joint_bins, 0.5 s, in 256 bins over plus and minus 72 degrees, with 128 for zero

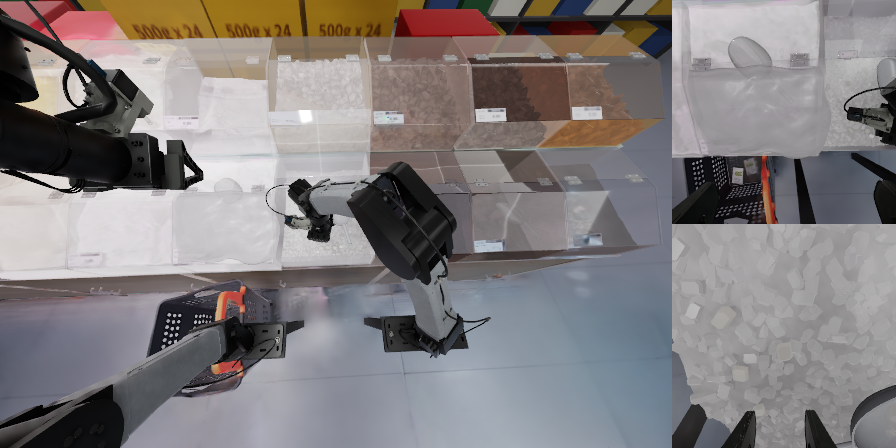R joints 41 128 81 -41 1 -37, 306 32 -43, 4 1 -100, 98 -21 4, 32. L joints 12 77 98 -83 6 11, 277 270 315, 48 -1 -88, -1 -100 0, 92. Camera 52 -1 570, 43 -3 -90, -4 -100 1

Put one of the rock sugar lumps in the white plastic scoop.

128 128 127 129 128 128 85 128 128 128 128 128 128 255
